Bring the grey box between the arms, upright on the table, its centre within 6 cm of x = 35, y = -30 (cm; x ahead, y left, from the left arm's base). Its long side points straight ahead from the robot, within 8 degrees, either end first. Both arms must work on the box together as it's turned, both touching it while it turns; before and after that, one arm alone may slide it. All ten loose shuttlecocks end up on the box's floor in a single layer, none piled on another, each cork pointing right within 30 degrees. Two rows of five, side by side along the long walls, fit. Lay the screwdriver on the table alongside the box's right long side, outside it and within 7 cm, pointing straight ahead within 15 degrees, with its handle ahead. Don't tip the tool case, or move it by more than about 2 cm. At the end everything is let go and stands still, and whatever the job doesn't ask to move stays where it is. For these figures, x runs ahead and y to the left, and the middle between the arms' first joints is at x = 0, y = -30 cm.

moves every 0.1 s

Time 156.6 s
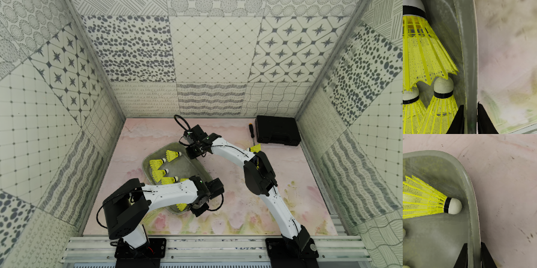C550 R485710388455585529578520560014 L494711319487598516559520422014

R501502498499500500494 L500500499500500500494
R501502497499499500495 L500500499500500500495
R501502497499499500495 L500500500500500500495
R501502497499499500495 L500500500500500500495
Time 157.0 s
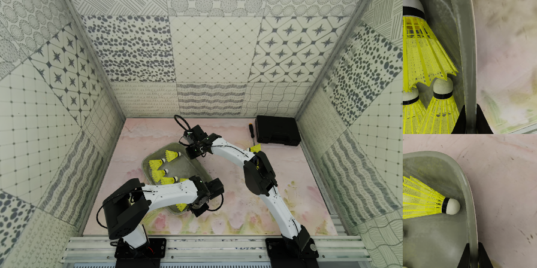C550 R485711389455585529578520560009 L494711319487598516559520422009

R501501497499499500495 L500499500500500500495
R501502497498499500506 L500499500500500500495
R501501497 L500499500500500500506
R501501497
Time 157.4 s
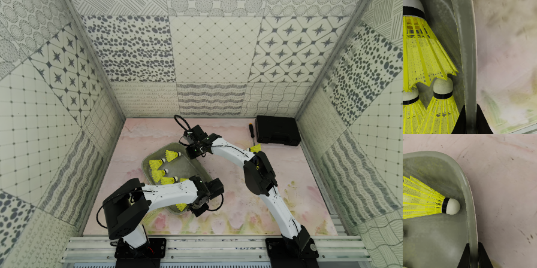C550 R485711389455585529578520560009 L494711319487598516559520422009

R501501497
R501501497
R501501497
R501501497
R501501497
R501501497
R501501497
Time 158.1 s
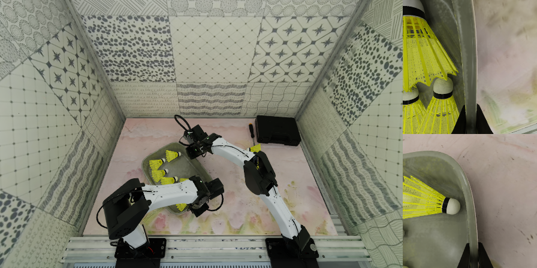C550 R485710389455584529577521560010 L494711319487598516559520422009

R501501497
R501502497
R501501497
R501501497
R501502497
R501501497
R501501498
R500501498
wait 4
R506501499500502499500 L502500500500502500500
R512501500500504499500 L503500500500504500500
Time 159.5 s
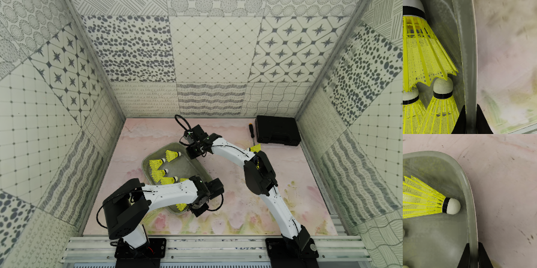C550 R486710389454584529577522560010 L494711319487598516559520422009

R522501501500507499500 L506500500500507500500
R532501501500510498500 L509500502501510500500
R541501503500513498500 L512500503501513499500
R546501504500515497500 L514501506501514499500
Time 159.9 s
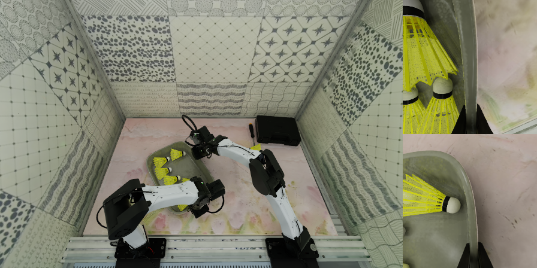C550 R494711388455584532582524553010 L495710318487598516550520416009

R548500505500516497500 L515501508501515498500
R549500506501517496500 L516502510502515498500
R549500506501517496500 L516502511502515498500
R549500505501518496500 L517502512502515498500
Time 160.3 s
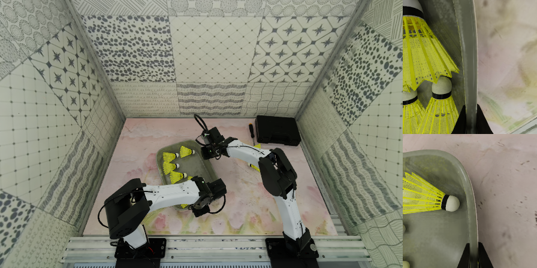C550 R507711388459584537588525540010 L497710318489598517537519409009

R549500505501518496500 L517502513502515498500
R550500505502518496500 L516503514502516498500
R550499505502519496500 L515503515502516498500
R549499505502519495500 L516503516502516497500
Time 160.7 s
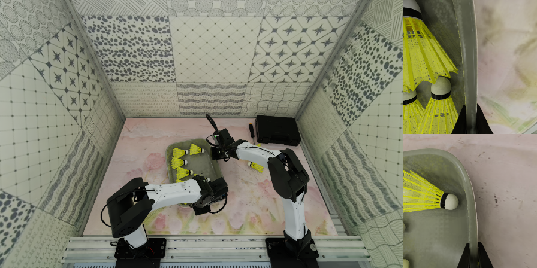C550 R520711388465584541593525527010 L499710320491598518523519405009

R546499504502518495500 L516503517502515497500
R543499504502517496500 L515502517502514497500
R537499504502515496500 L514502515502512497500
R532499505502513496500 L514503514502510497500
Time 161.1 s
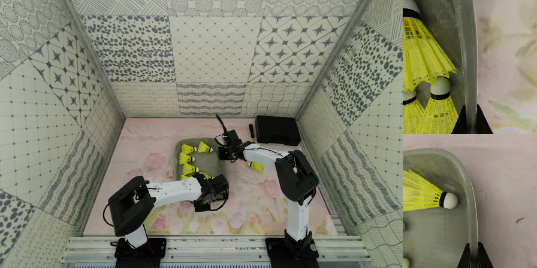C550 R530711387471585545596525514010 L501710323494598519510519402009

R528499505502511496500 L513503513502508497500
R526499505503510495500 L513503512501507497500
R523499504503509495500 L513503512501507496500
R521499504503508495500 L513503511501506496500
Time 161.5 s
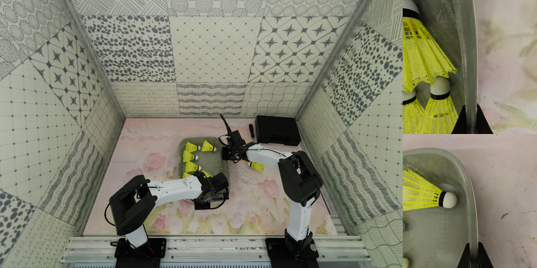C550 R534711387474585546596525508010 L502710325494598519504519402009

R521499505502508495500 L513503510501505496500
R521499505502508495500 L514503510501505496500
R521499504502508495500 L514503510501505496500
R519499503502507495500 L514503509501505496500
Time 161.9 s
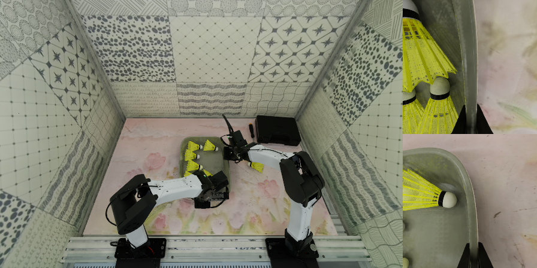C550 R537711387475585547597525505010 L502710326495598519501519402009

R517499503502507495500 L513503508501504496500
R514499504503506495500 L512503506501503496500
R513499504503505495500 L512503506501502496500
R512499504502505496500 L512503506501502496500
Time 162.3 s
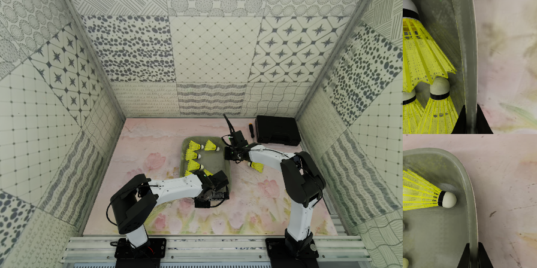C550 R538711387477585548597525503010 L502710326495598519499519402009

R512498504502505496500 L511502506501501496500
R510499504502504496500 L510502505501501496500
R506499503502503497500 L508501503501501497500
R504499502 L506500502501500497500
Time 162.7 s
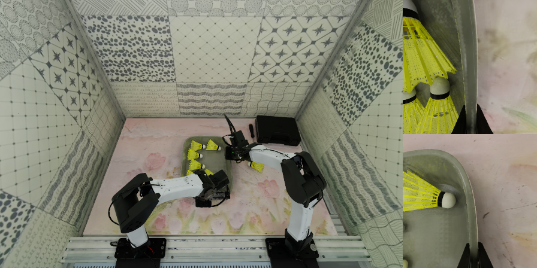C550 R540711388480585549598522501010 L504711327497598520499520402009

R503499502 L505500502
R502499501 L505500502
R502499501 L505500502
R501499502 L505500501
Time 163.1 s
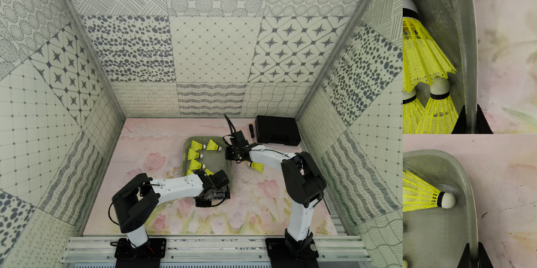C550 R540711388481585549598522501010 L504711327497598520498520402009

R500499502 L504500501
L504500501
R499499501 L503500501
R498499501 L503500500
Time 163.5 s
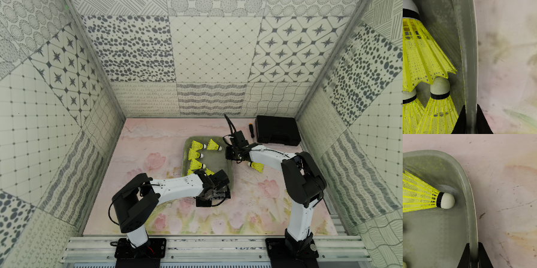C550 R541711388483585550598520500009 L504711328498598520498520402009

R498499500 L502500500
R498499500
R498499500
R498499500500499501523 L501500500500499499524
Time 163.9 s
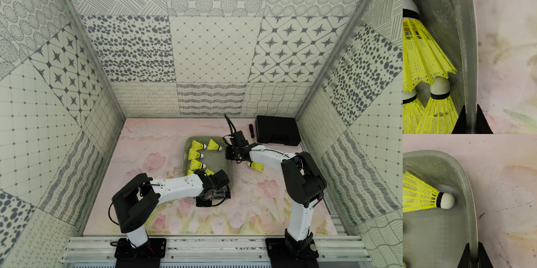C550 R541711388483585550598520499014 L505711328499598521498521402013

R498499500500499501523 L501500500500499499524
R497498503501499501514 L497501498499499501515
R497494508503500502500 L488502493497499506500
R497493509504500502500 L486502492497500507500
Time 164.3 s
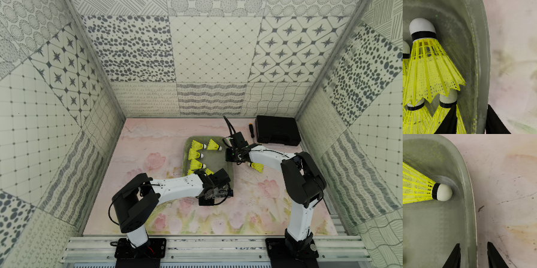C550 R541712385483587546598519500031 L508711330504597523500523403032

R497493509504500502500 L486502492497500507500
R499477506504500502500 L488485492498500505500
R501462501503500501500 L490468493498499504500
R507449496501495497500 L483449494
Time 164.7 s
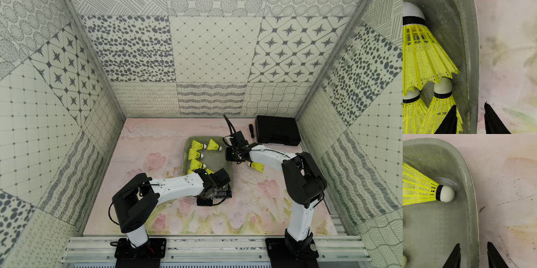C550 R541709386482587547598520500031 L506708328499598520498520402032

R513440492500490494500 L475436495500499500500
R516453491498486491500 L460450495499499500500
R519473488496485489500 L449471495497500502500
R520491486493484488500 L444491495495501503500
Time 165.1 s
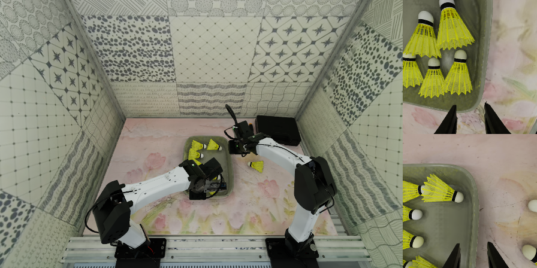C550 R544695385482587546598514511031 L497693329502598521502521402032

R515498487494487490500 L459501492495503504500
R513495490495487491500 L463502492496504502505
R512494493496486492500 L463502495496504501505
R513494495496485491500 L456503496497503500500
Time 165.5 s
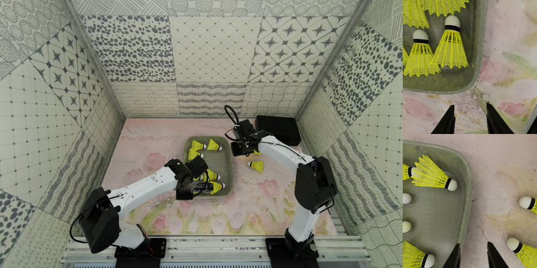C550 R547695383485590540597507523031 L483694328498599517502517401036

R511496496497488493500 L467500498498503499500
R511499495496488493500 L469501495498505499500
R512503494495486492500 L467502496497505499500
R514503495494485492500 L457504496497504500500
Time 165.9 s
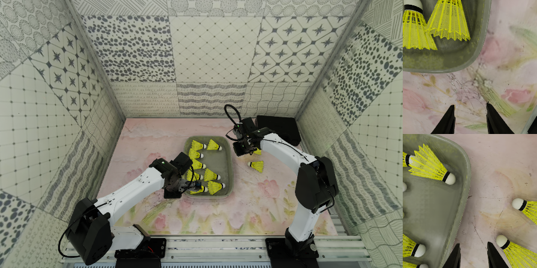C550 R550693382486592536594501534031 L471694329498599515503515401036

R511504496495488493500 L469502496497504500500
R511506495494486493505 L470503494497506500505
R512507493493484492505 L467504494496506499505
R513507494493484492500 L463504493496505499500
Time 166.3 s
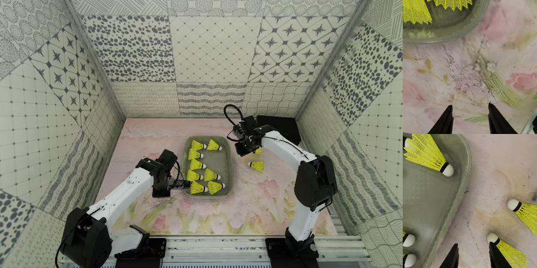C550 R553694382487594532589497545036 L460695330498599512504512401041

R516508493492481491500 L476502494498505499500
R517509492491478491500 L493501492498507499500
R519510491490476490500 L500501492498506499500
R520511489489474490500 L501501492499505498500
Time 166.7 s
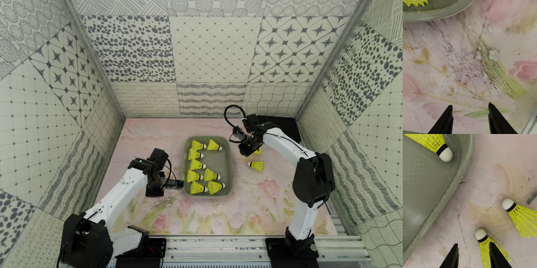C550 R558695382490597524579492561036 L455695330498599512502512401041

R520511488488473491500 L501501492499503499500
R519511487488472492500 L502501492499503499500
R518512487488474493500 L501500495
R516512486489476494500 L501500497
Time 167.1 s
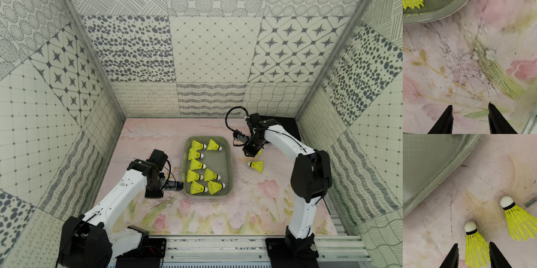C550 R564697381494599515562492578036 L455696329499599511500511401041

R513510487490479495500 L501501498
R509508488491485497500 L500500498
R508507490492487498505
R508507490492489498505
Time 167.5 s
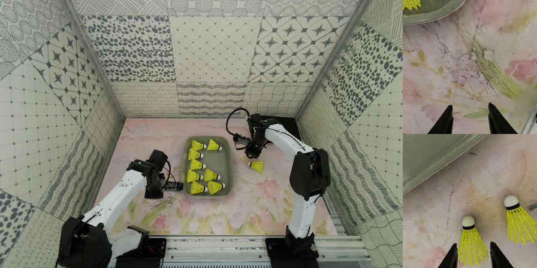C550 R566699379495599510549493587039 L455696328499599511500511401041

R509508490492489498500
R510509490491489498500
R508508490492490498500
R506506491493493499500
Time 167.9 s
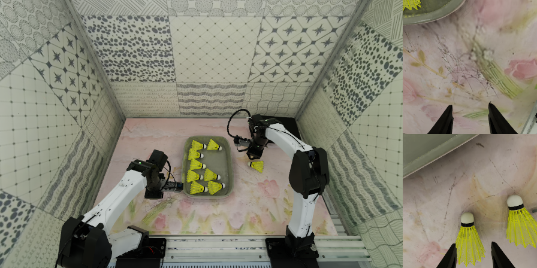C550 R568701379496600507541496591040 L455696328499599511499511401041

R504504491494496499500
R503503492495497500500
R503503492495498500500
R503503493495499500500
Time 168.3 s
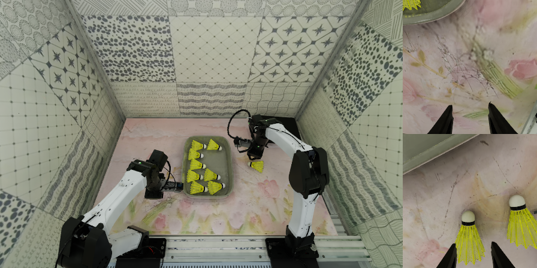C550 R568701378497600505539497592040 L455696328499599511499511401041

R502503494495499500500
R501503495497500500500
R500502496
R500500497
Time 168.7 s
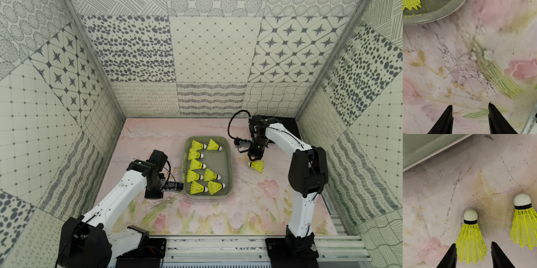C550 R569702377497600502538499592040 L455696328499599511499511401041

R500500498
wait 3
R501515499
R501526499500502499500
R500528501
R499525507502502500500
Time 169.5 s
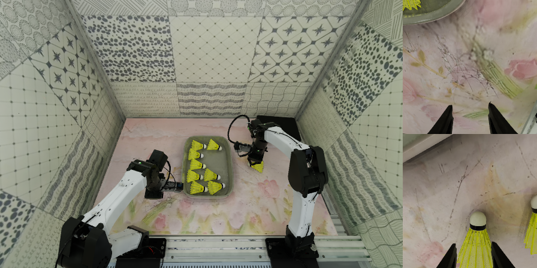C550 R569708374497600499539502592040 L455696328499599511499511401041

R498523510503503500500
R499524508502503499500
R500522506502503499500
R499515506502502499500
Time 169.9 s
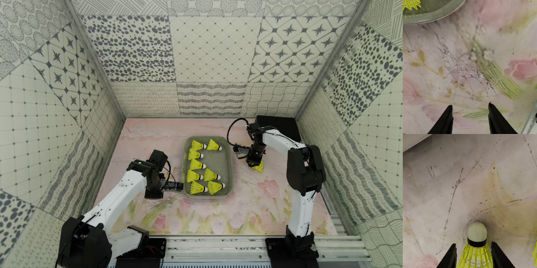C550 R569714375497600499540502592040 L455696328499599511499511401041

R500512506502502499500
R500511507502502499500
R500513505
R500512503
